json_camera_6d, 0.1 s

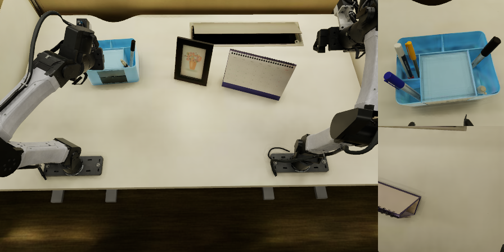R 436 -244 865, -1 -4 100, 100 -4 1, 92. L -312 -233 927, -2 -39 92, 100 0 2, 36. Camera 972, 1 -42 -91
{"right": {"position": [0.436, -0.244, 0.865], "rotation": [-0.038, -0.999, -0.038, 0.999, -0.039, 0.013], "gripper": 0.092}, "left": {"position": [-0.312, -0.233, 0.927], "rotation": [0.007, -0.920, -0.391, 1.000, -0.002, 0.022], "gripper": 0.036}}

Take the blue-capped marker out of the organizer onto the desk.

{"right": {"position": [0.436, -0.244, 0.865], "rotation": [-0.038, -0.999, -0.038, 0.999, -0.039, 0.013], "gripper": 0.092}, "left": {"position": [-0.313, -0.245, 0.925], "rotation": [0.002, -0.912, -0.411, 1.000, -0.008, 0.022], "gripper": 0.035}}
